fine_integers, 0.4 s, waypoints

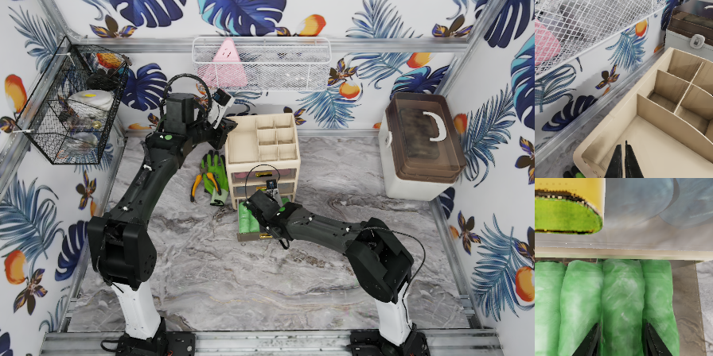R 365 -15 63, 58 -5 -82, 8 -99 11, 38. L 530 113 295, 63 -64 -44, -73 -68 -4, 5. Camera -86 26 944, 56 -1 -83, -1 -100 1
36465,-1494,6314,29099,1648,9187,3839,52998,11305,29509,21715,-9708,13805,503

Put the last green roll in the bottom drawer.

36357,-1190,7902,29184,1672,9220,3878,52561,11587,26986,22326,-9435,12750,540
